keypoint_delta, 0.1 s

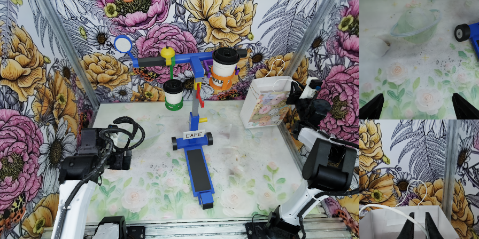R 524 531 650, -3 -24 97, 100 0 3, 15. L -234 624 336, 6 82 57, 99 0 -11, 94. Camera 860, 0 77 64, 100 0 0

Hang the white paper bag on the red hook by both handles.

R501499500510500500486500500 L500500500504500500496500501
